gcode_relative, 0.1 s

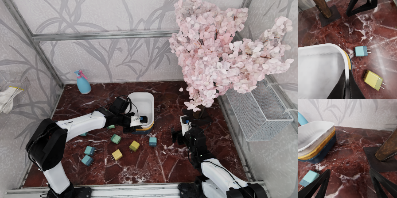R 291 -239 111, 88 22 -43, 25 -97 2, 93. L 306 -25 106, 11 -66 -75, -98 7 -20, 5. Camera -122 -76 873, 63 0 -78, -3 -100 -2

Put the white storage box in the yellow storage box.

T2 G91 G1 X0.0 Y0.0 Z0.0 A0.0 B0.0 C0.0 S0.0
